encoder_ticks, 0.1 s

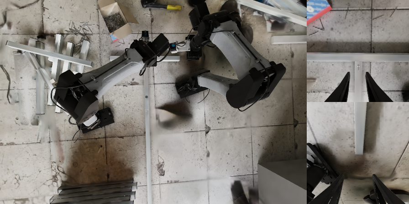R joints -1 66 45 -69 0 -73, 163 -301 92, -1 -1 -100, 95 -31 -1, 65. L joints -67 114 88 -52 -15 -47, 207 -75 80, 31 -9 -95, -31 -95 -2, 36. Camera -2 5 708, -3 -7 -100, -33 -94 8
2040,2803,2558,1263,2052,1222,65,1289,3349,3051,1461,1882,1508,36

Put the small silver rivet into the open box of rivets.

2040,2803,2558,1263,2052,1222,65,1289,3352,3043,1471,1883,1509,35
